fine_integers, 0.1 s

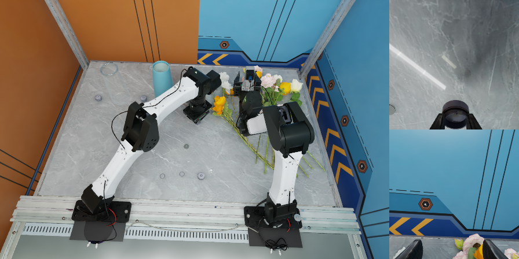R 528 -222 176, 99 -6 16, -8 -99 12, 59. L 370 -26 58, 2 -3 -100, 71 -71 3, 22. Camera -139 -12 837, 51 0 -86, 3 -100 2
52830,-22227,17649,19546,554,22800,5937,37024,-2590,5802,28715,11918,87,2221

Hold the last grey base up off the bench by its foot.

52008,-18101,17646,19864,1340,23278,5954,35534,873,9177,28788,11962,-277,948
